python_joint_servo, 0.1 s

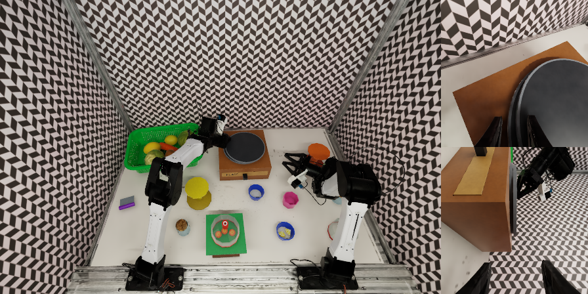R joints -11 128 50 81 -72 -87, 445 -232 112, 50 86 0, 0 0 100, 55. L joints -21 131 107 -15 15 -3, 571 42 123, 60 -51 -62, -50 -84 21, 27. Camera -111 55 892, 63 1 -77, 0 -100 -2
right.servo_j([-0.200, 2.227, 0.879, 1.417, -1.249, -1.520])
right.gripper.move(0.055)
left.servo_j([-0.364, 2.292, 1.869, -0.256, 0.262, -0.055])
left.gripper.move(0.027)

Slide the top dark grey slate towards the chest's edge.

right.gripper.move(0.054)
left.servo_j([-0.423, 2.280, 1.822, -0.261, 0.217, -0.095])
left.gripper.move(0.026)
